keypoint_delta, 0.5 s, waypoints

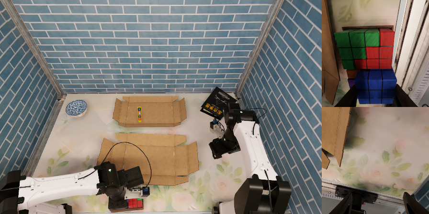R 260 725 351, -1 100 -2, 94 1 34, 73. L -151 814 197, 2 100 1, 9 1 -100, 53. Camera 895, 0 77 64, 100 0 0

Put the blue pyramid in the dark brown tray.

R500500500496500499504500502 L500508500498500507499499496
